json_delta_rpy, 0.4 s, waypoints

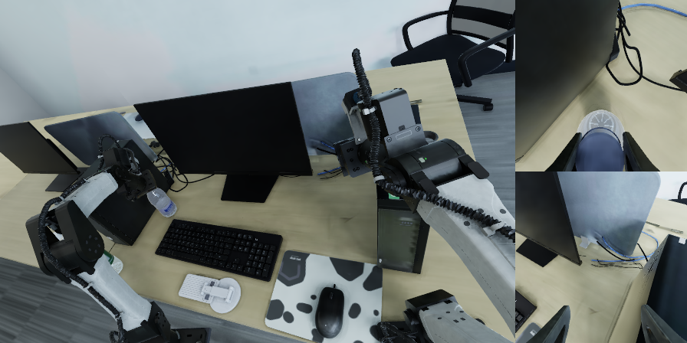R 290 -239 307, 83 20 -51, 24 -97 0, 67. L 465 461 151, 56 26 -78, 42 -91 -1, 37. Camera -148 -180 710, 70 26 -67, 5 -95 -32

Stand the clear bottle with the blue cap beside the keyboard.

{"right": {"position": {"x": -0.3, "y": 0.2, "z": -0.6}, "rotation": {"roll": 0.3, "pitch": 0.2, "yaw": -0.1}}, "left": {"position": {"x": 3.6, "y": 4.0, "z": 77.8}, "rotation": {"roll": 2.1, "pitch": -5.2, "yaw": -0.6}, "grip": 0.00}}
